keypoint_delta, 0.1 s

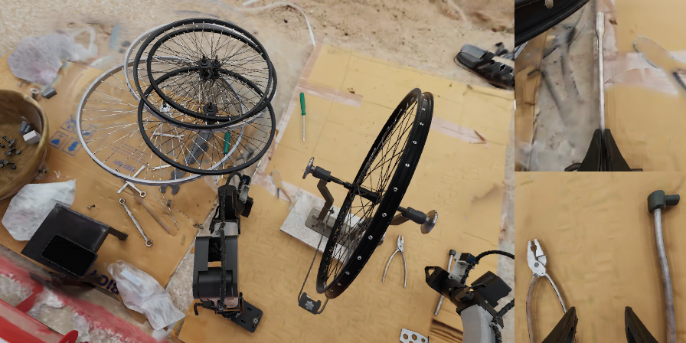R 573 984 81, 8 86 51, 83 23 -50, 45. L -46 1007 362, 27 67 69, 92 4 -39, 6. Camera 1040, 0 91 41, 100 0 0

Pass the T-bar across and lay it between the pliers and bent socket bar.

R497499538477474522479497521 L523500499507500493519501491
